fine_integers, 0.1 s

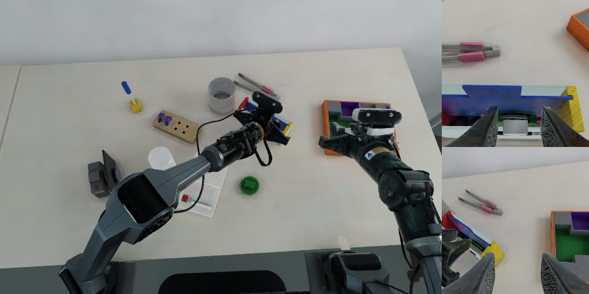R 295 -296 260, 80 6 -60, -2 -99 -13, 39. L 403 -158 111, 60 -46 -66, -61 -79 -1, 37. Camera 10 -5 860, 39 -1 -92, -5 -100 -1
29528,-29566,25957,-27130,1242,-13493,3896,40262,-15835,11085,24970,-8615,11404,3688

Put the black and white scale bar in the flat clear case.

29524,-29565,25955,-27146,1243,-13470,3952,40575,-15727,10518,25063,-8521,11397,3790
